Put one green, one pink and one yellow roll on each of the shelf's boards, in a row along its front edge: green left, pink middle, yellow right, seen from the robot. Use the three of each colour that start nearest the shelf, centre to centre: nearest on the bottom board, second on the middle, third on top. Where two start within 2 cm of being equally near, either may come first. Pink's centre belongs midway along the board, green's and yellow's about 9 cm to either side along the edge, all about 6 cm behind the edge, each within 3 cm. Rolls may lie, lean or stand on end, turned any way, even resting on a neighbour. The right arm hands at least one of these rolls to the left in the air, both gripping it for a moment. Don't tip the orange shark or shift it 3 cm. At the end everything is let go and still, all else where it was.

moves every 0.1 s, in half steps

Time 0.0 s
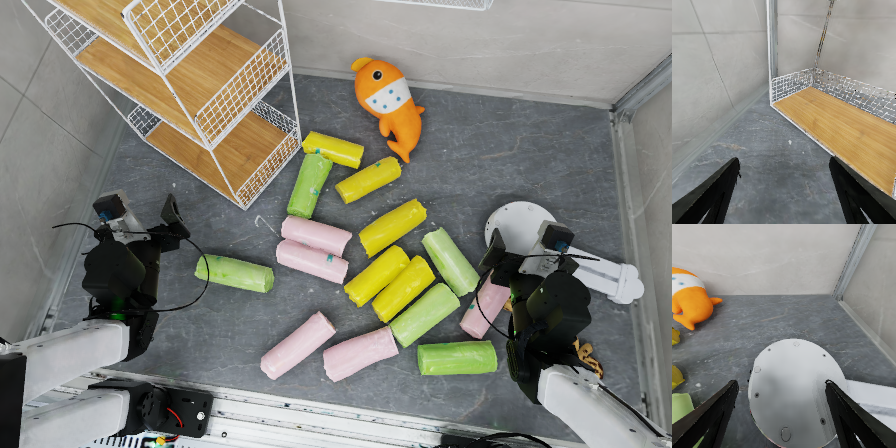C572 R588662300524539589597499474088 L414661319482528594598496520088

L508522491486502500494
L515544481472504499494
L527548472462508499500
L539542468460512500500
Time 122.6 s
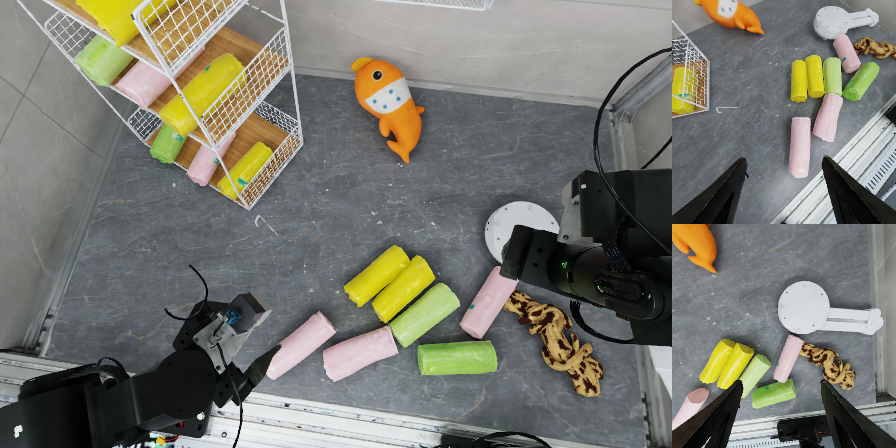C572 R573630281510594532594501467079 L475640258551574543566498425074

L529606440499496487500
L524596451499498490500
L523586460498500492500
L510572480501500498500
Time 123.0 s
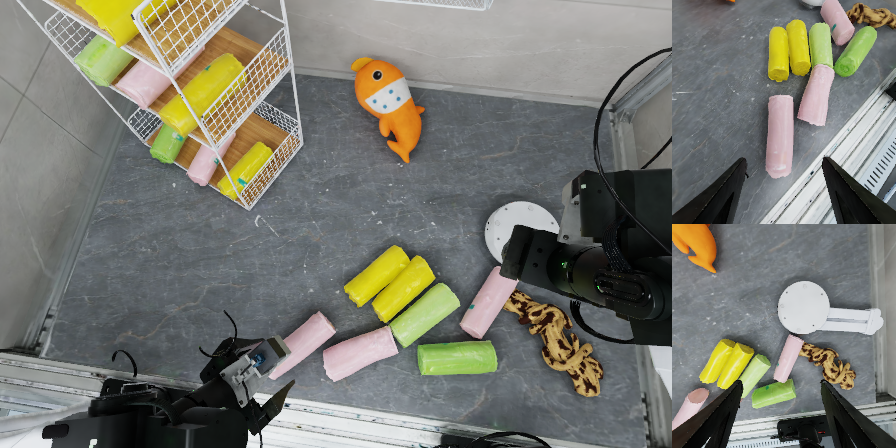C572 R573630281510594532594501467079 L478657247554575538561496421074

L497568491503500507500
L492542502504498505500
L494520506
L496506509504496498500
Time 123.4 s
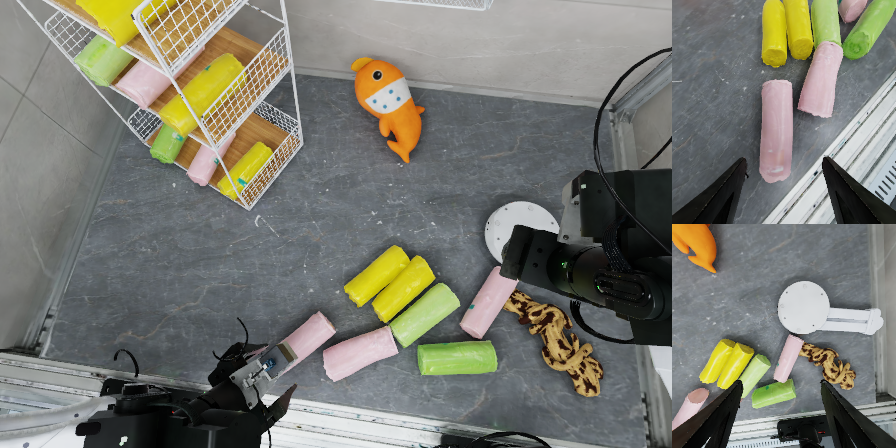C572 R573630281510594532594501467079 L478664246551578537561498420074

L496504509504496498500
L493506510504496500500
L492506509
L493504507
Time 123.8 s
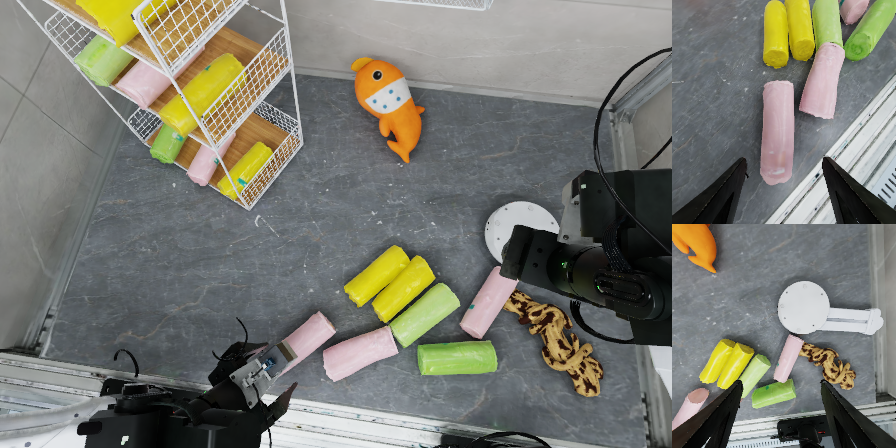C572 R573630281510594532594501467079 L478664246551577538561499421074

L495502504
hold
hold
hold
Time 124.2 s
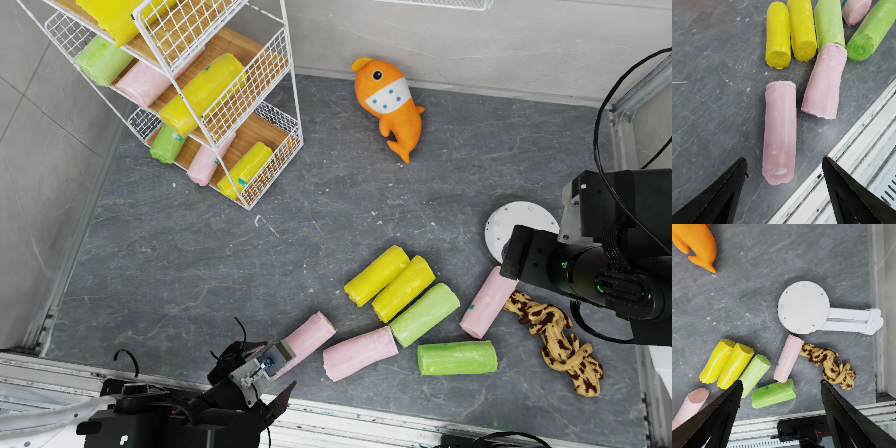C572 R573630281510594532594501467079 L477664247551577539562499421074

hold
L493502500503502495500
L486504500508506488500
L488518504510506488500
L498530506509508489500
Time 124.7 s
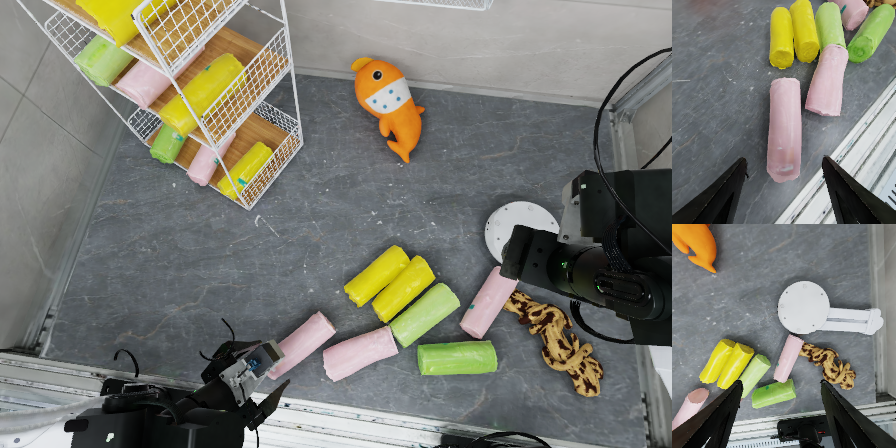C572 R573630281510594532594501467079 L475666247555573541561498421074

L515538510507506493500
L524544511505506496500
L530536510503504495500
L532528506501506491500
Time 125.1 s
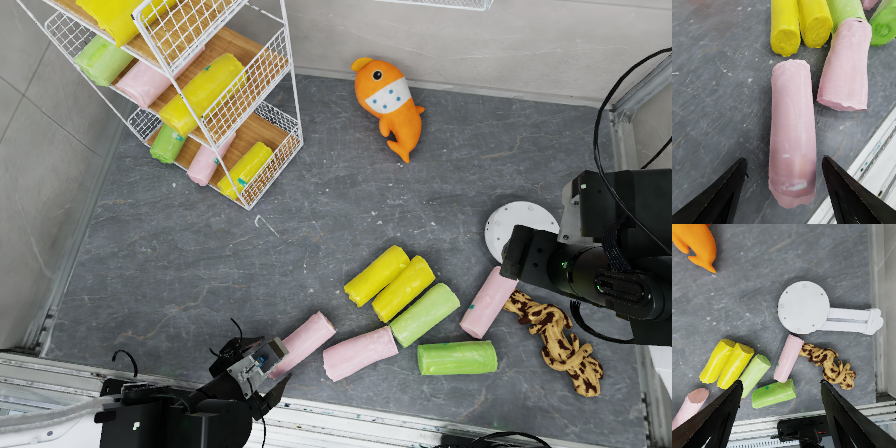C572 R573630281510594532594501467079 L475675249553573543561502421074

L532516502500506488500
L532512502499506490500
L527504499499506490495
L523498498498506492495
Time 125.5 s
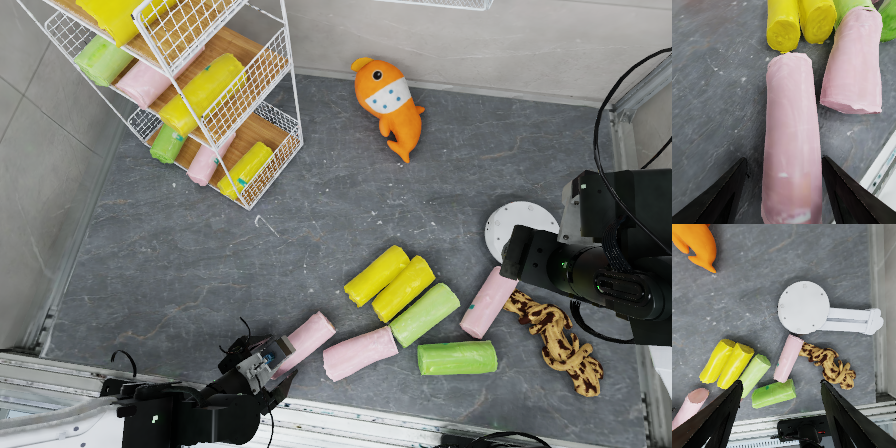C572 R573630281510594532594501467079 L477679250555572543560502420071

L515498495497506493490
L512496496498504496490
L509498494497504498490
L506500494498504499490
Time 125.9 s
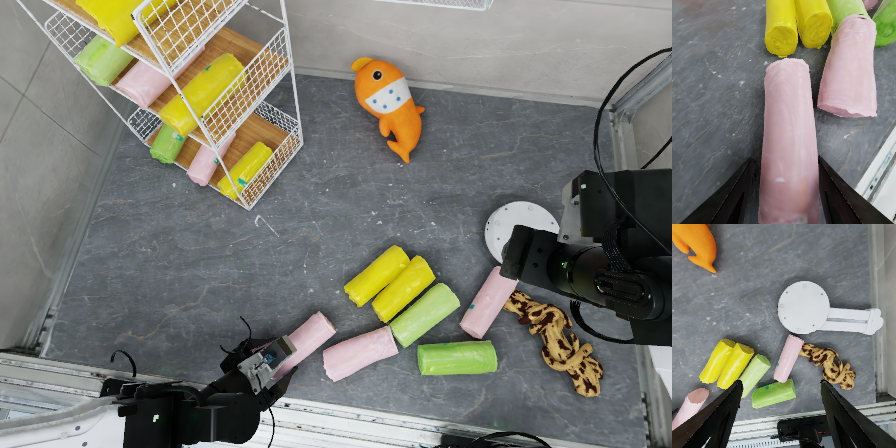C572 R573630281510594532594501467079 L478679250556571543560500420058

L506500494498504499490
L505500496498504499490
L501482498498504499490
L498462503500502500490
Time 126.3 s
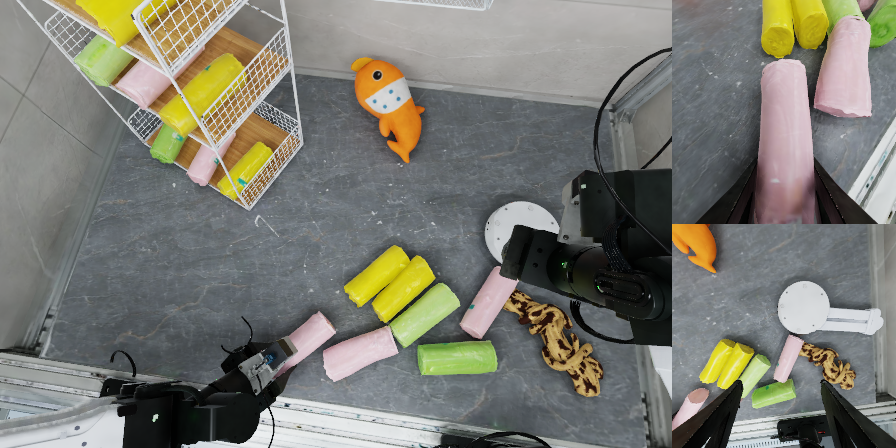C572 R573630281510594532594501467079 L478678250557571541559499419044

L489428517500502500490
L485398526500500500490
L479400532501500503490
L471422526502504508495
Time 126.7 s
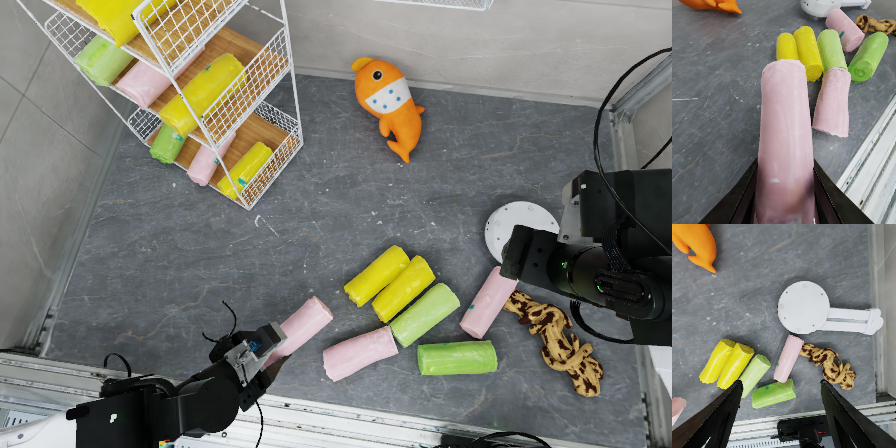C572 R573630281510594532594501467079 L478664254561567543561496421042

L472466510499506513495
L479492499499508513495
L491498492499508509505
L499490494
